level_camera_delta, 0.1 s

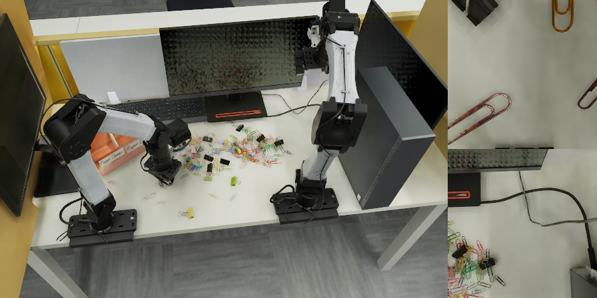R 269 664 869, -4 88 47, 99 -1 11, 95. L -188 960 677, 0 100 0, 88 0 -47, 31. Camera 977, 0 76 64, 100 0 0

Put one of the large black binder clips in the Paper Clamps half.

L486471490494504505489
